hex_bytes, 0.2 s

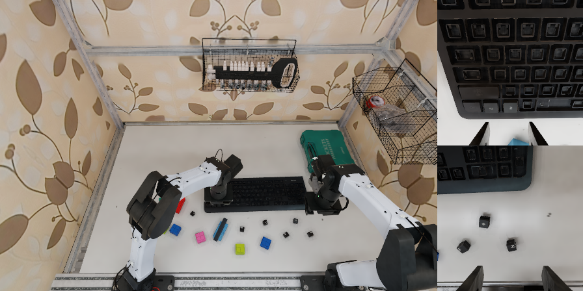R 332 801 341, 0 100 -1, 100 0 -2, 55. L -10 859 408, 0 100 4, 100 0 2, 36. Camera 905, -1 78 63, 100 1 0

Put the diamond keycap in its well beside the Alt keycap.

8107028EE80380B8A69DA7B56F673080080280A9E7
